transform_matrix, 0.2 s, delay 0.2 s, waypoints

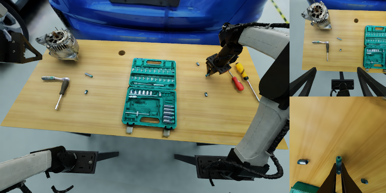R 442 -337 24, 2 0 -100, -87 -49 -1, 11. L 281 354 309, 47 -1 -88, -1 -100 1, 94. Camera 56 -3 548, 42 3 -91, 3 -100 -1
right matrix: 0.489 -0.872 0.017 0.442 -0.872 -0.490 -0.004 -0.337 0.012 -0.013 -1.000 0.024; gripper: 0.011
left matrix: 0.884 -0.011 0.467 0.281 -0.006 -1.000 -0.011 0.354 0.467 0.007 -0.884 0.309; gripper: 0.094

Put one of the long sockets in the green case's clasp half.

right matrix: 0.857 -0.515 0.012 0.420 -0.515 -0.857 0.004 -0.258 0.008 -0.010 -1.000 0.094; gripper: 0.000
